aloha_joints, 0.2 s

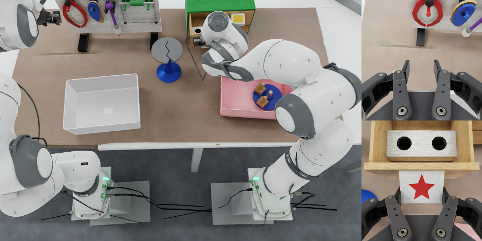R joints 33 5 -7 -123 -22 151 42, 586 -128 133, 45 2 -89, 4 -100 0, 64. L joints 3 -27 1 -128 -2 131 4, 527 482 343, 49 4 -87, 8 -100 0, 44. Camera -192 -12 1110, 38 1 -92, 0 -100 -1
[0.053, -0.479, 0.022, -2.241, -0.027, 2.287, 0.062, 0.50, 0.567, 0.094, -0.114, -2.149, -0.380, 2.629, 0.739, 0.73]

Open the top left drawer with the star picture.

[0.053, -0.479, 0.022, -2.241, -0.027, 2.287, 0.062, 0.50, 0.583, 0.030, -0.116, -2.230, -0.447, 2.648, 0.808, 0.26]
